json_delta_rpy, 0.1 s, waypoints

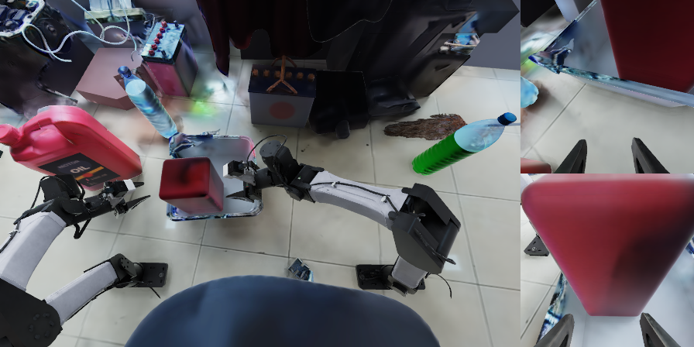R 251 95 154, -7 91 -40, 100 7 -2, 64. L 246 377 117, 53 -66 -54, -84 -48 -24, 44. Camera 53 -2 749, 37 1 -93, 1 -100 -1

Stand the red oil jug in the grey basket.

{"right": {"rotation": {"roll": -0.7, "pitch": 0.3, "yaw": 0.0}, "grip": 0.68}, "left": {"position": {"x": 12.2, "y": 25.8, "z": 29.0}, "rotation": {"roll": 8.4, "pitch": -5.4, "yaw": 6.0}, "grip": 0.48}}
